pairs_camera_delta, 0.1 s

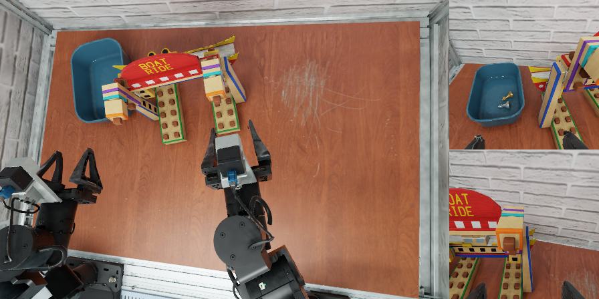R 13 -30 426, -15 -95 29, 97 -19 -13, 62. L -296 14 488, -1 -92 40, 99 -7 -14, 61. Camera 696, -17 -10 -98

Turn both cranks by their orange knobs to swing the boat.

R: position x=+6 y=+6 z=+3 rotation rx=-0.4 ry=+0.3 rz=+0.8 grip=+1 | L: position x=-17 y=+4 z=+21 rotation rx=-1.6 ry=+0.3 rz=+5.2 grip=+1
